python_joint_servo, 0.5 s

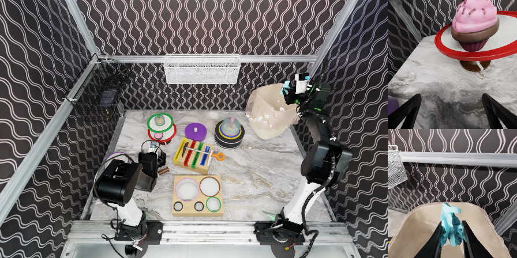R joints -18 114 103 -1 -33 -7, 586 -402 316, 95 26 -17, 26 -96 0, 27. L joints -10 97 18 54 -20 5, 372 295 51, 90 19 -40, 11 -97 -23, 92. Camera -130 56 870, 63 1 -77, 1 -100 -1
right.servo_j([-0.306, 1.994, 1.793, -0.010, -0.583, -0.120])
right.gripper.move(0.027)
left.servo_j([-0.172, 1.688, 0.314, 0.942, -0.345, 0.080])
left.gripper.move(0.092)

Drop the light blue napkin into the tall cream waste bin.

right.servo_j([-0.305, 1.987, 1.782, -0.009, -0.586, -0.121])
right.gripper.move(0.024)
